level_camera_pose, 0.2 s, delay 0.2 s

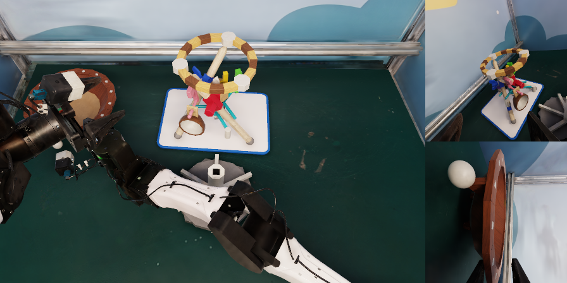R -293 628 449, -63 15 77, -8 -99 12, 28. L -185 422 363, 75 7 66, 61 31 -73, 75. Camera 703, 1 84 54, 100 -1 0
R427657362437515577492401512028 L454605341575507566561531427075

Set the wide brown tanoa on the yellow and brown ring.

R426660362439518577489402514029
